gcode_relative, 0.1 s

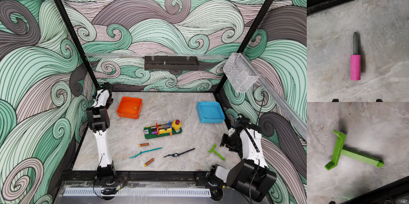R 152 -390 125, 0 0 -100, -49 -87 0, 50. L 495 443 71, 12 35 -93, 95 -31 0, 38. Camera -135 54 887, 65 0 -76, 1 -100 1

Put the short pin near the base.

T1 G91 G1 X0.0 Y0.0 Z0.0 A0.0 B0.0 C0.0 S50.1
T2 G91 G1 X-1.5 Y0.4 Z-4.9 A0.0 B0.5 C-0.5 S38.3
